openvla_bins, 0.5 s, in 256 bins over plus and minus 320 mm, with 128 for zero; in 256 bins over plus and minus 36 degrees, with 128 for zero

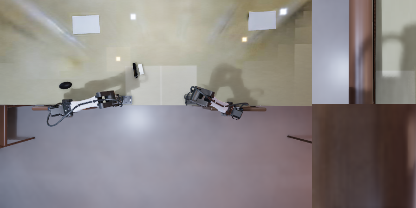R 539 36 1426, 33 -1 94, -1 100 1, 31. L -628 30 1303, -48 -2 88, -1 -100 -3, 75. Camera 1468, -1 3 -100

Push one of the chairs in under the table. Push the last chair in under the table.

126 139 131 106 120 137 209 128 128 128 128 128 128 208
